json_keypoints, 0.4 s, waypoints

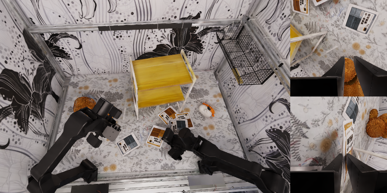R 145 -95 85, 40 69 -61, 30 53 79, 5. L 172 167 246, 28 -23 -93, -71 60 -36, 14. Camera -117 23 971, 52 -3 -85, -6 -100 0
{"right": {"points": [97.3, -177.2, 157.6, 141.2, -101.2, 74.8, 148.6, -88.1, 94.5]}, "left": {"points": [138.7, 195.3, 358.2, 160.3, 177.6, 240.3, 184.4, 157.2, 252.6]}}

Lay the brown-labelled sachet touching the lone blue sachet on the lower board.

{"right": {"points": [127.0, -223.1, 267.6, 203.9, -167.7, 193.4, 212.1, -160.2, 210.1]}, "left": {"points": [138.6, 195.4, 358.3, 160.3, 177.7, 240.3, 184.3, 157.3, 252.7]}}
